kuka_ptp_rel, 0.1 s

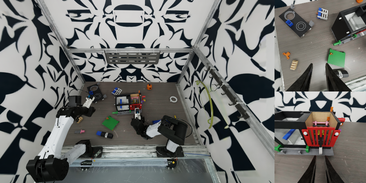R joints 61 96 27 40 50 23, 280 -57 90, 94 12 -32, 14 -99 2, 20. L joints 4 59 55 -55 11 19, 257 288 197, 53 -16 -83, -31 -95 -1, 36. Camera -129 -46 891, 63 -2 -77, -1 -100 1

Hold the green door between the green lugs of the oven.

R: PTP_REL {A1 -2.36, A2 -5.33, A3 -0.64, A4 -7.33, A5 -3.64, A6 0.60}
L: PTP_REL {A1 -3.92, A2 1.62, A3 -2.62, A4 2.53, A5 -0.43, A6 -0.23}
L: GRIP(35.7)
